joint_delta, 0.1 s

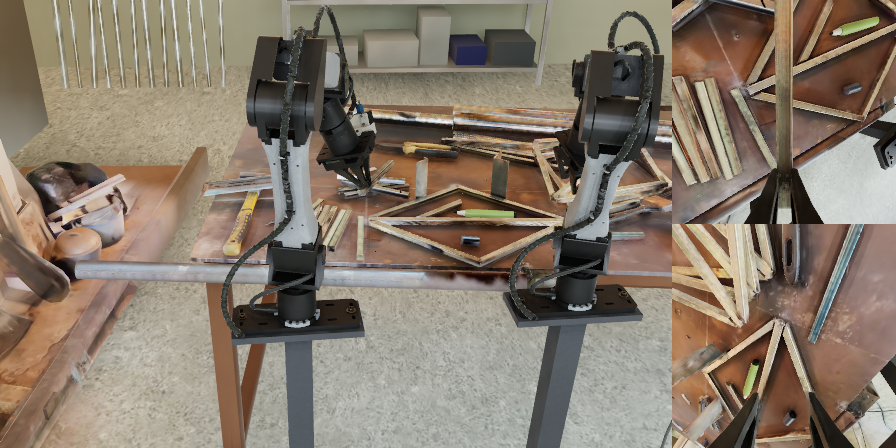R joints -20 66 50 -57 -4 61, 227 -300 124, 30 -3 -95, -94 -17 -30, 40. L joints -16 80 59 -55 22 9, 250 91 130, 11 -43 -90, -48 -81 33, 11. Camera -933 259 710, 87 -8 -49, -10 -100 0

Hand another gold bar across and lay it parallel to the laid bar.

R606382464543396518505 L423621605494684463489
